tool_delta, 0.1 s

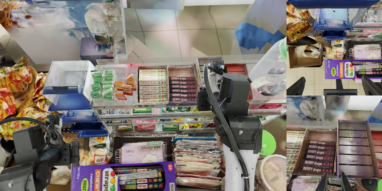R 203 605 296, -4 68 73, 100 -1 7, 21. L -270 683 126, -2 90 44, 100 1 3, 92. Camera 1132, -1 91 41, 100 1 0

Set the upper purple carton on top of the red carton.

R519508532498502503499 L500500500500500500500
